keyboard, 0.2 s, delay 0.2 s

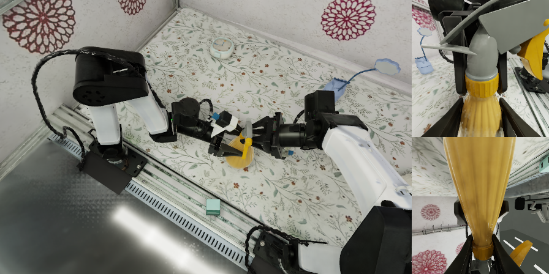R 109 530 261, -88 43 20, -23 -1 -97, 30. L 107 583 261, 95 9 -31, -31 -1 -95, 57. Camera 694, 0 90 44, 100 0 0

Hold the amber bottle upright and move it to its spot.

R> z18 L> x9
